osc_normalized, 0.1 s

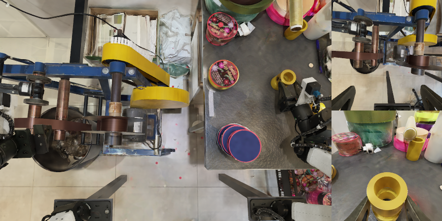R 437 -372 63, 95 19 -26, 20 -98 0, 48. L 272 395 253, 43 -2 -90, 3 -100 3, 94. Camera 233 53 843, 14 0 -99, -1 -100 0

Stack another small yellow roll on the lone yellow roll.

[0.000, 0.000, 0.000, 0.000, 0.000, 0.000, 0.04, 0.000, 0.000, 0.000, 0.000, 0.000, 0.000, -1.00]
